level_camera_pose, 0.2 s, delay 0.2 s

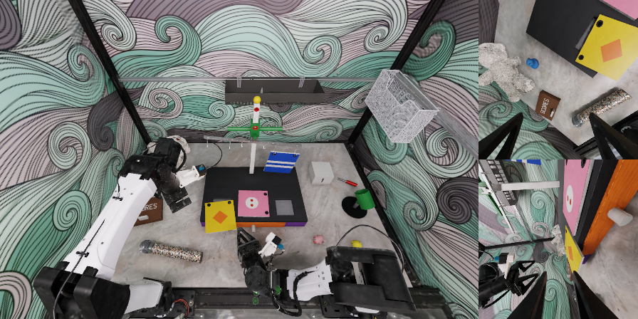R 5 680 243, -38 14 92, -2 99 -16, 41. L -208 578 351, -3 94 34, 51 30 -80, 96. Camera 792, 0 76 65, 100 0 0
R501670311462514592498599484041 L448644338497594534551530420096

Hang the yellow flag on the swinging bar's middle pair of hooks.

R491675307462510592502600491034 L448646336497595530552527419097
